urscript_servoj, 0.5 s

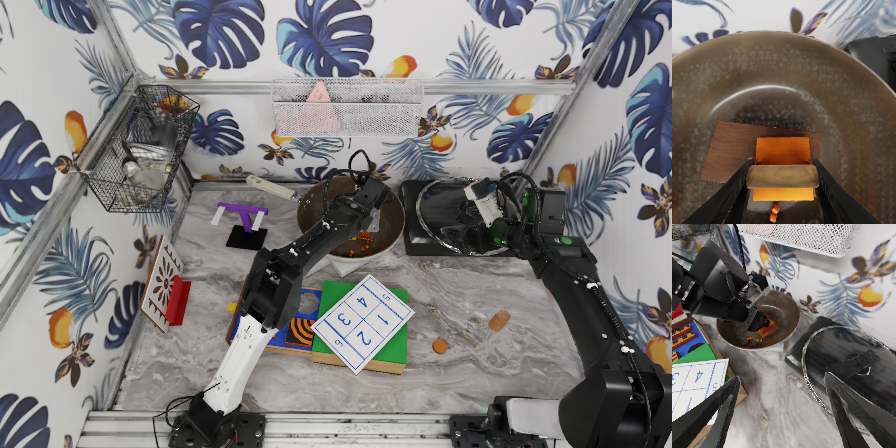R joints -2 77 70 -31 -36 -25, 383 -229 282, 66 55 -50, 64 -77 0, 87. L joints -33 139 129 -43 -20 -25, 522 -17 125, 65 -6 -76, -9 -100 1, 56. Camera -122 54 902, 62 0 -78, 0 -100 1
servoj([-0.0418, 1.3371, 1.2233, -0.5475, -0.6313, -0.4376]) # right
rq_move(18) # right
servoj([-0.5816, 2.4322, 2.2594, -0.7578, -0.3463, -0.4410]) # left
rq_move(103) # left

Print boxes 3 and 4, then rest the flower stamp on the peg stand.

rq_move(17) # right
servoj([-0.5939, 2.1936, 2.0883, -0.6944, -0.2834, -0.3545]) # left
rq_move(214) # left
